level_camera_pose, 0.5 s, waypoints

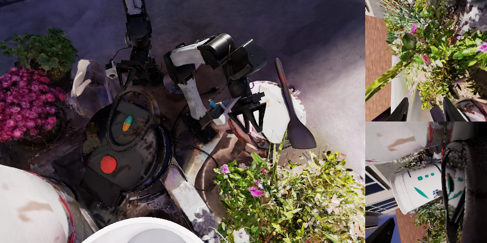R -176 556 394, -20 31 -93, 25 93 26, 86. L 197 504 233, 32 44 -84, -38 87 31, 47. Camera 943, 0 89 45, 100 0 0
R456639348480531407525593526086 L549626308532544416462587531047

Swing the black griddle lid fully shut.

R459652356468531411518595527085 L562626315550549429458586530047
